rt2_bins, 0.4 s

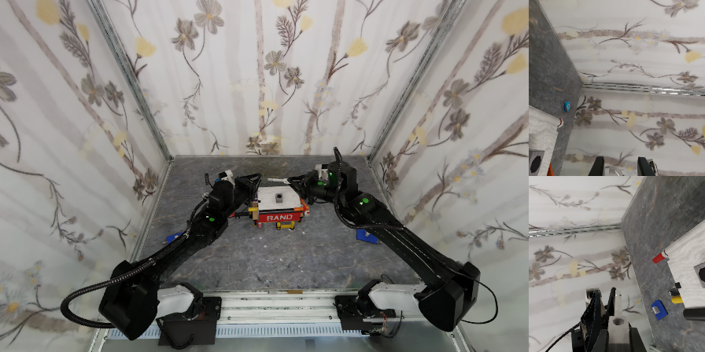R 323 -41 318, 59 72 -37, -24 -28 -93, 15. L 357 74 294, 79 -60 -12, 10 -5 99, 24. Camera -127 63 893, 64 -2 -77, -1 -100 1

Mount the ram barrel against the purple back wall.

0 69 115 115 77 173 158 255 122 157 100 194 112 54 188
